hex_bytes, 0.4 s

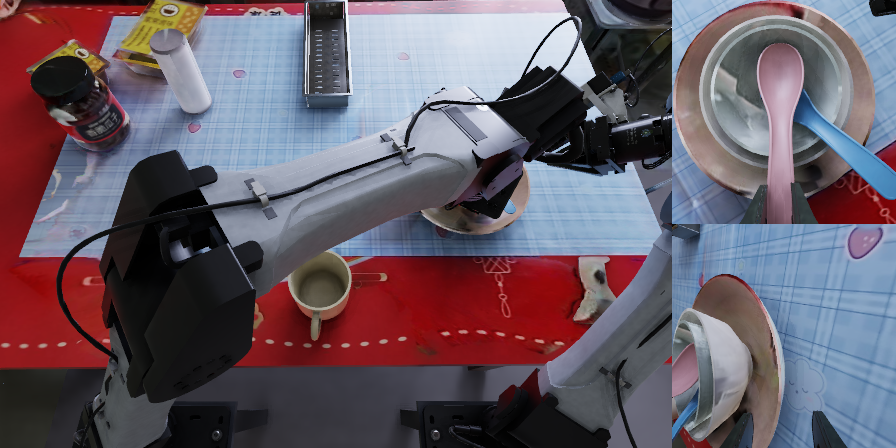R 350 506 366, -68 69 25, 73 65 18, 38. L 180 454 282, 27 86 43, 86 -1 -51, 15. Camera 578, -1 90 44, 100 1 0

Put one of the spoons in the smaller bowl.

8008008008008008009577C67FF8668077F67F6FFF
